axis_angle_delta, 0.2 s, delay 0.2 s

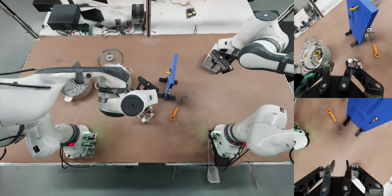R 383 -418 281, 0 0 -100, 86 51 0, 40. L 207 60 269, 44 -4 -90, -54 -81 -23, 43. Camera -51 22 935, 35 1 -94, 0 -100 -1

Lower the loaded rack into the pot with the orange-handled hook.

right position: 0.0 0.0 0.0; rotation: 0.88 0.28 -0.38 0.1; gripper: 4.0
left position: -0.8 -13.6 -8.6; rotation: -0.69 -0.71 0.13 9.7; gripper: 4.4
